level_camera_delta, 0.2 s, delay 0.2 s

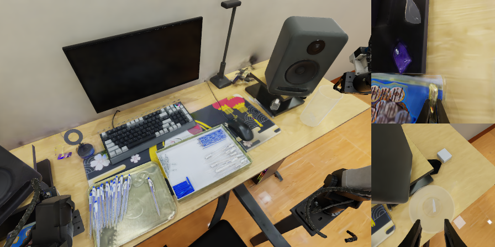R 559 431 527, 8 74 67, 99 0 -12, 32. L -374 626 137, -50 75 44, 82 23 52, 11. Camera 644, 0 77 64, 100 0 0

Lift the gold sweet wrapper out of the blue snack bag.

R500500500500500500501 L502476506510500501497
